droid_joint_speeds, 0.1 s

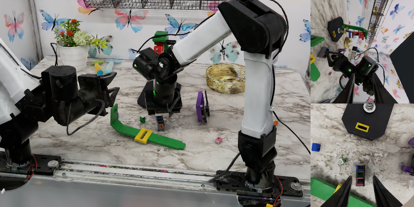R joints 55 96 54 -26 20 38, 238 -39 51, 47 12 -88, 26 -97 1, 46. L joints -102 60 10 49 -78 -100, 125 76 201, 91 -40 0, 7 15 99, 35. Camera -722 -154 617, 87 12 -48, 14 -99 0

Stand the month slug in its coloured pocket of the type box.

[0.00, 0.01, 0.02, -0.03, 0.01, -0.01, 0.50, 0.00, 0.00, 0.00, 0.00, 0.00, 0.00, 0.61]
